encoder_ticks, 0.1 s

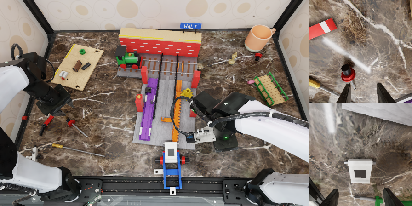R joints 41 83 50 -65 14 -55, 168 -210 65, 2 -28 -96, 99 11 -1, 65. L joints 14 95 65 -62 7 -32, 276 354 75, -1 -12 -99, 72 -69 8, 38. Camera -3 5 702, 43 3 -90, 1 -100 -3
2517,2991,2613,1306,2207,1426,65,2209,3127,2790,1343,2123,1687,38

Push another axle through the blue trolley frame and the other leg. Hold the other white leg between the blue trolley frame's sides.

2520,2993,2625,1291,2210,1436,65,2236,3135,2794,1316,2096,1669,38
